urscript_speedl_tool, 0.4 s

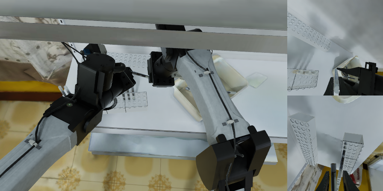R 26 557 352, -33 92 23, 7 26 -96, 24. L -46 490 331, 35 51 78, 73 -67 11, 9. Camera 711, 0 89 46, 100 0 0

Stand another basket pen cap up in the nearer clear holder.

speedl(in_tool([0.099, 0.005, -0.043, -0.11, 0.25, -0.68]), a=5) # right
rq_move(184) # right
speedl(in_tool([0.155, -0.081, 0.030, 0.40, 0.03, 0.48]), a=5) # left
rq_move(251) # left
